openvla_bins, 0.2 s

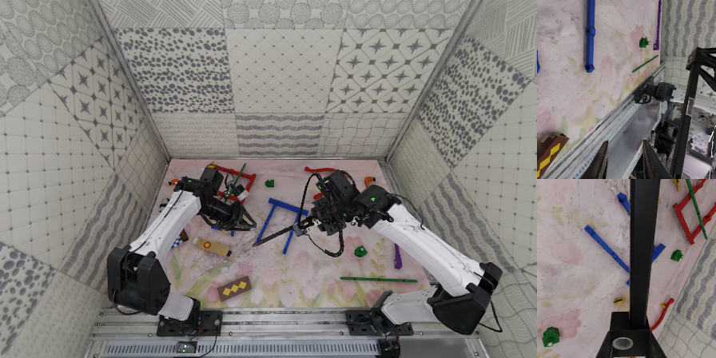R 149 124 725, -29 29 91, -40 -90 16, 27. L -60 149 732, 79 48 39, 59 -41 -70, 31. Camera 881, 0 -64 -77

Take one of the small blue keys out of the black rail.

128 128 128 128 128 128 0 135 127 121 137 142 129 87
